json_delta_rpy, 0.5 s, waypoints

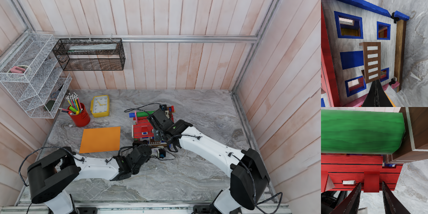R 315 -85 173, 61 6 -79, 10 -99 0, 42. L 300 8 89, 86 -20 -46, -48 -2 -88, 2. Camera -124 -62 877, 64 -1 -77, -1 -100 0

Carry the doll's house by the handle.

{"right": {"position": {"x": -28.5, "y": -13.8, "z": 31.7}, "rotation": {"roll": -2.1, "pitch": 2.9, "yaw": 0.2}}, "left": {"position": {"x": -33.7, "y": 14.9, "z": 16.9}, "rotation": {"roll": 2.8, "pitch": 0.6, "yaw": 1.5}, "grip": 0.01}}
